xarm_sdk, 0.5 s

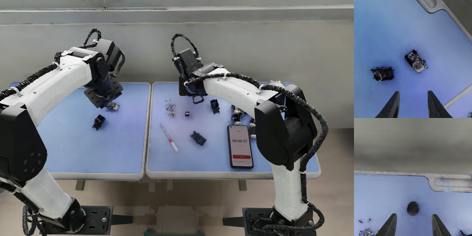R 461 -51 50, 52 1 -86, 2 -100 -1, 46. L 376 247 91, 17 18 -97, 70 -71 0, 36. Camera 2 -1 703, 45 1 -89, 1 -100 0
right.set_servo_cartesian([460.7, -51.0, 50.1, -179.6, -31.2, 0.7])
right.set_gripper_position(414)
left.set_servo_cartesian([375.9, 247.2, 91.1, -179.9, -14.3, 44.6])
left.set_gripper_position(328)

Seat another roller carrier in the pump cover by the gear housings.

right.set_servo_cartesian([462.4, -49.0, 21.3, -180.2, -32.8, 0.0])
right.set_gripper_position(408)
left.set_gripper_position(335)
